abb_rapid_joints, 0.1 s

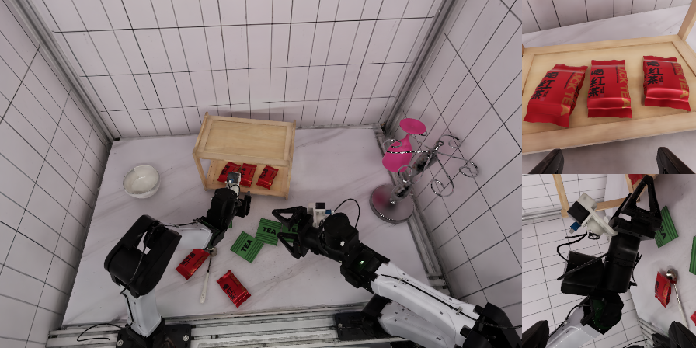R joints 40 54 26 11 -14 95, 234 -57 206, 56 78 -29, -30 -14 -94, 91. L joints -35 109 48 32 -15 -8, 423 59 73, 84 -28 -47, -32 -95 0, 70. Camera -99 10 948, 56 -3 -83, -7 -100 -1
T_ROB_R: MoveAbsJ [40.1,54.4,26.4,11.1,-13.9,95.5], vmax, fine, tool0;
T_ROB_R: g_MoveTo 91.2;
T_ROB_L: MoveAbsJ [-35.3,109.1,48.3,32.1,-14.7,-7.8], vmax, fine, tool0;
T_ROB_L: g_MoveTo 70.0;

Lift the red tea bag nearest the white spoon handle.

T_ROB_R: g_MoveTo 91.8;
T_ROB_L: MoveAbsJ [-41.4,96.3,45.7,8.3,-23.7,-26.5], vmax, fine, tool0;
T_ROB_L: g_MoveTo 73.5;
